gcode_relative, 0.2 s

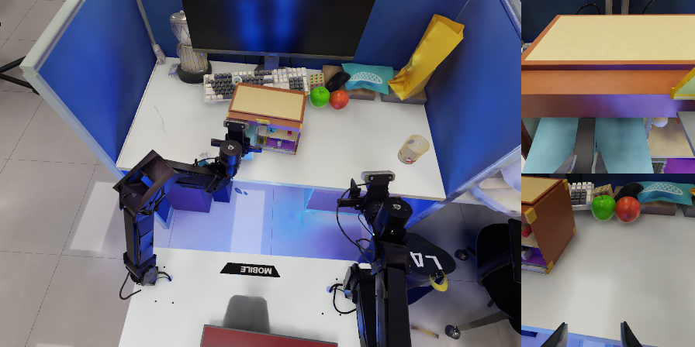R 264 -295 197, 93 12 -33, 13 -99 -2, 31. L 470 65 122, 96 -11 -24, -11 -99 1, 12. Camera -118 -21 908, 48 1 -88, 6 -100 2

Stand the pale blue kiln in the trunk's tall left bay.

T1 G91 G1 X0.0 Y0.0 Z0.0 A0.0 B0.0 C0.0 S31.8
T2 G91 G1 X-0.1 Y-0.1 Z0.5 A0.0 B0.0 C0.0 S0.0
